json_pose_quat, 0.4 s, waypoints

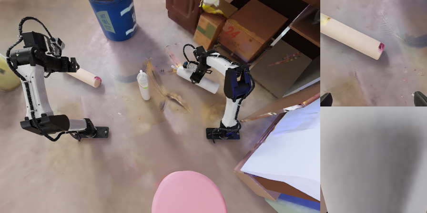R 368 -254 47, 1 8 -100, 86 -52 -3, 68. L 274 444 312, 45 -2 -89, 0 -100 2, 94. Camera -169 -15 974, 34 0 -94, 1 -100 0
{"right": {"position": [0.368, -0.254, 0.047], "rotation": [0.031, -0.870, -0.491, -0.025], "gripper": 0.068}, "left": {"position": [0.274, 0.444, 0.312], "rotation": [0.010, 0.972, 0.002, 0.234], "gripper": 0.094}}

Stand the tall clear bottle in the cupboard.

{"right": {"position": [0.399, -0.291, 0.208], "rotation": [-0.066, -0.873, -0.414, -0.247], "gripper": 0.028}}
